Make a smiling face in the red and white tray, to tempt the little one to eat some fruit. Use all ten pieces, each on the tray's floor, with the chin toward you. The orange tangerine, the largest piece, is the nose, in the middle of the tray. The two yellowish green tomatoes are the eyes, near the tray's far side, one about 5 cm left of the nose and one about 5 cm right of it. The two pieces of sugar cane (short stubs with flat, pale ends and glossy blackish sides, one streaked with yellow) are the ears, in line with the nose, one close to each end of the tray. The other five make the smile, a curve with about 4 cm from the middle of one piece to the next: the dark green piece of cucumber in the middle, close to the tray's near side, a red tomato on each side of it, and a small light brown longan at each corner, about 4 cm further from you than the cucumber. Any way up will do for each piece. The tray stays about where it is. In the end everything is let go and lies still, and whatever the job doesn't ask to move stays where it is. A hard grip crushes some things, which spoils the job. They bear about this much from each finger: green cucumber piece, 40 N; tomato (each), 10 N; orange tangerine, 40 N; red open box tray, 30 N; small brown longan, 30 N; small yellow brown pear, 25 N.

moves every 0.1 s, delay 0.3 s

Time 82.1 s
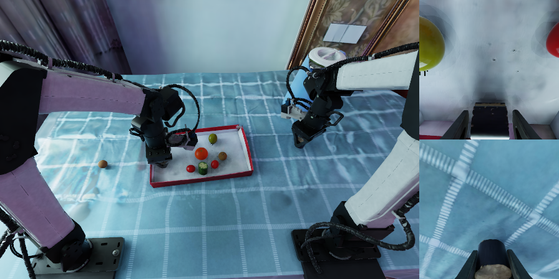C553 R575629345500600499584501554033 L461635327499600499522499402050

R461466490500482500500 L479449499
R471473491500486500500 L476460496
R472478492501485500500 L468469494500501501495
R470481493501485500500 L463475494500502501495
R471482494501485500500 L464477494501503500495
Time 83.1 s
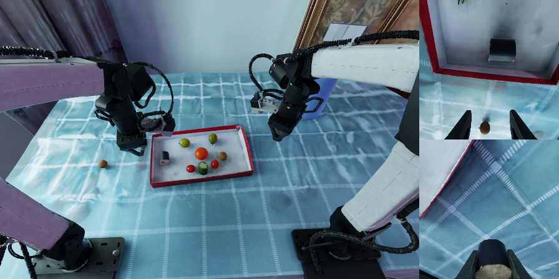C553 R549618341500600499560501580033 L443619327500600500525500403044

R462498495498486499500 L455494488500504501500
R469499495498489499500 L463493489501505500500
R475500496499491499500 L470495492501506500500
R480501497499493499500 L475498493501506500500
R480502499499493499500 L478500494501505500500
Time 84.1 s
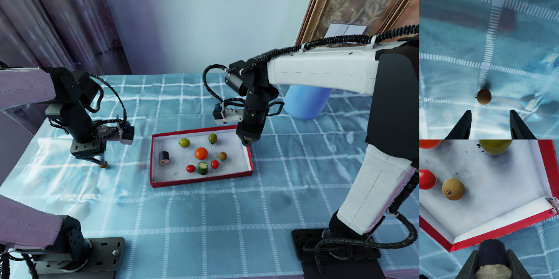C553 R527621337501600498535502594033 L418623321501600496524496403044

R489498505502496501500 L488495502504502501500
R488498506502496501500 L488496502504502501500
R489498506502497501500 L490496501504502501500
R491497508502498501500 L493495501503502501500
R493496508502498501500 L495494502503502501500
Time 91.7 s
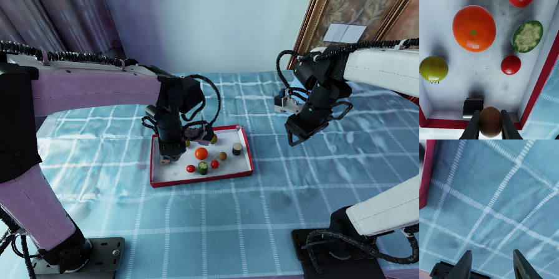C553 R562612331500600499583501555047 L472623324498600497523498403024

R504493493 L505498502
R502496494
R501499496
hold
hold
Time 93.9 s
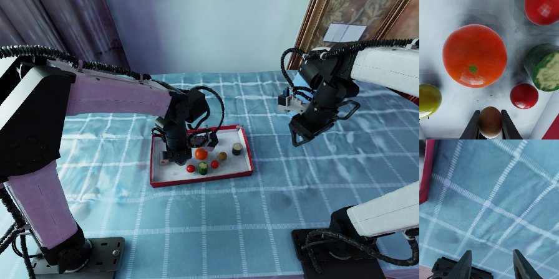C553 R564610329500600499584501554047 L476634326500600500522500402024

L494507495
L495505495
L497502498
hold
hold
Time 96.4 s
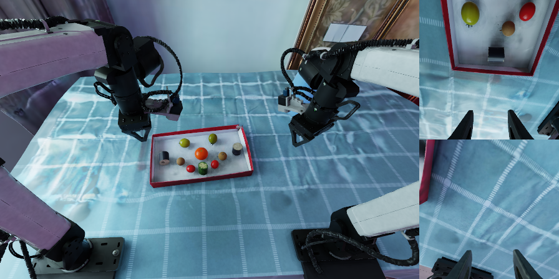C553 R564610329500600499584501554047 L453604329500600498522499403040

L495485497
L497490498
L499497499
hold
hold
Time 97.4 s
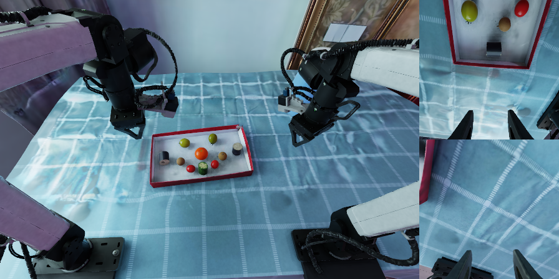C553 R564610329500600499584501554047 L451599328500600500521500402040

hold
hold
hold
hold
hold
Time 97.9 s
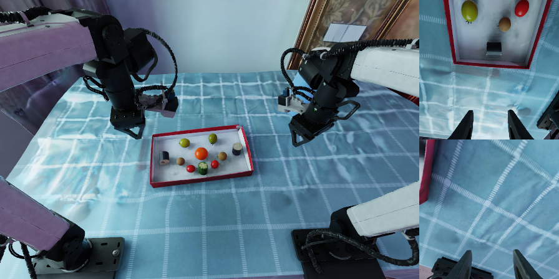C553 R564610329500600499584501554047 L451599328500600500521500402040

hold
hold
hold
hold
hold
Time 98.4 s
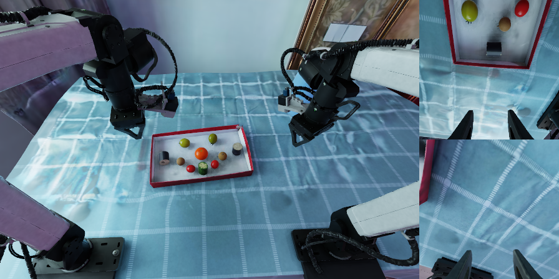C553 R564610329500600499584501554047 L451599328500600500521500402040

done
